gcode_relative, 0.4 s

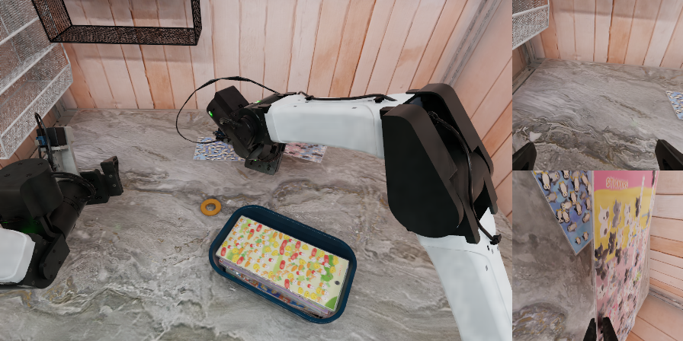R 469 -53 91, 67 -35 -66, 60 -26 75, 5. L 384 320 126, 98 8 -19, 9 -99 6, 91. Camera -48 25 534, 71 -5 -70, -3 -100 4

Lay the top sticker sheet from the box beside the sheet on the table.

T1 G91 G1 X37.7 Y-6.1 Z-52.5 A-0.3 B0.2 C0.8 S0.0
